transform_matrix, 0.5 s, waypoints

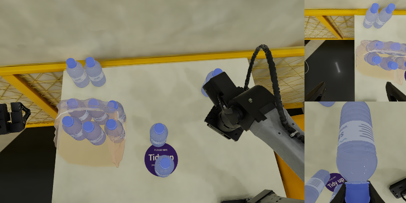R 247 -204 159, 11 -4 -99, -63 -77 -4, 30. L 277 353 309, 48 -1 -88, 0 -100 2, 93. Camera 68 14 821, 39 -3 -92, -7 -100 0
right matrix: 0.767 -0.632 0.112 0.247 -0.632 -0.774 -0.043 -0.204 0.113 -0.038 -0.993 0.159; gripper: 0.030
left matrix: 0.876 -0.001 0.482 0.277 0.007 -1.000 -0.014 0.353 0.482 0.016 -0.876 0.309; gripper: 0.093

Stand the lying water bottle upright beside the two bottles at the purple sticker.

right matrix: 0.686 -0.725 -0.058 0.225 -0.719 -0.688 0.097 -0.175 -0.110 -0.024 -0.994 0.183; gripper: 0.000
left matrix: 0.876 0.000 0.482 0.277 0.007 -1.000 -0.014 0.353 0.482 0.016 -0.876 0.309
